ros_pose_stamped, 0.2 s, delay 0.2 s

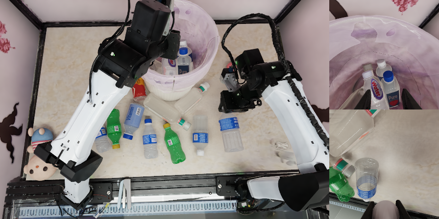R 290 -226 139, -11 20 -97, 7 -98 -20, 29. L 475 -35 295, 65 -43 -63, -38 -90 22, 41. Camera 155 -2 759, 22 -1 -98, -4 -100 1
right_pose: {position: {x: 0.2903, y: -0.2257, z: 0.1395}, orientation: {x: -0.993, y: -0.041, z: 0.050, w: 0.101}}
right_gripper: {position: 0.0290}
left_pose: {position: {x: 0.4751, y: -0.0353, z: 0.2955}, orientation: {x: 0.893, y: -0.134, z: 0.390, w: 0.180}}
left_gripper: {position: 0.0409}

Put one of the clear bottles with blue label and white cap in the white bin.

right_pose: {position: {x: 0.2857, y: -0.2270, z: 0.1511}, orientation: {x: -0.993, y: -0.044, z: 0.043, w: 0.098}}
right_gripper: {position: 0.0000}
left_pose: {position: {x: 0.3828, y: 0.0213, z: 0.3433}, orientation: {x: 0.881, y: -0.297, z: 0.351, w: 0.111}}
left_gripper: {position: 0.0412}
